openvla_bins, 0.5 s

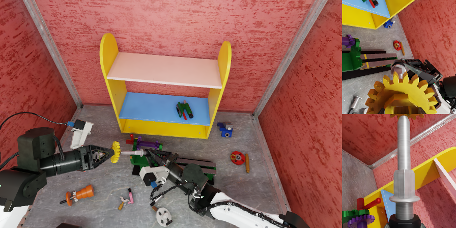R -75 144 647, -78 -51 35, 39 -85 -37, 27. L -195 123 563, 79 -8 61, 59 -23 -78, 29. Camera 882, 3 -66 -75

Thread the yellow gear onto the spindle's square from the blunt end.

127 129 128 128 128 127 0 128 131 132 130 128 123 0
